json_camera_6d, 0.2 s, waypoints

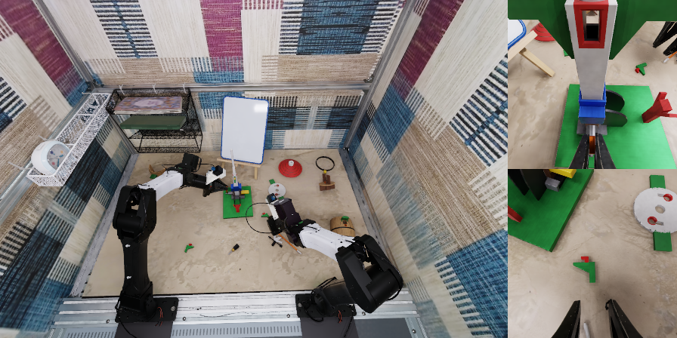R 80 208 927, -29 4 96, 89 -37 29, 24. L -128 81 985, 86 25 44, 9 78 -62, 7. Camera 902, -1 -62 -78
{"right": {"position": [0.080, 0.208, 0.927], "rotation": [-0.362, -0.930, -0.067, 0.886, -0.366, 0.286], "gripper": 0.024}, "left": {"position": [-0.128, 0.081, 0.985], "rotation": [0.496, -0.575, -0.650, 0.090, 0.779, -0.620], "gripper": 0.007}}

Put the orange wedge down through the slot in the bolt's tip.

{"right": {"position": [0.081, 0.209, 0.928], "rotation": [-0.362, -0.930, -0.066, 0.886, -0.365, 0.285], "gripper": 0.024}, "left": {"position": [-0.126, 0.086, 0.990], "rotation": [0.494, -0.578, -0.649, 0.090, 0.777, -0.624], "gripper": 0.000}}
